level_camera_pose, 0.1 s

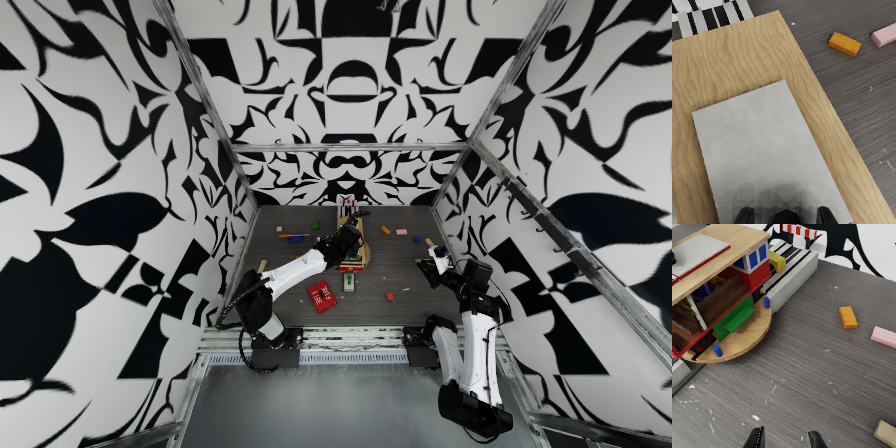R 335 663 334, -48 46 75, 84 0 54, 20. L 68 692 447, 31 67 68, 91 -1 -41, 30. Camera 904, 1 78 62, 100 -1 0
R584666333452546575584500554020 L517673362531567568591499459030

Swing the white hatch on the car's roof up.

L517673362531567568591499460025
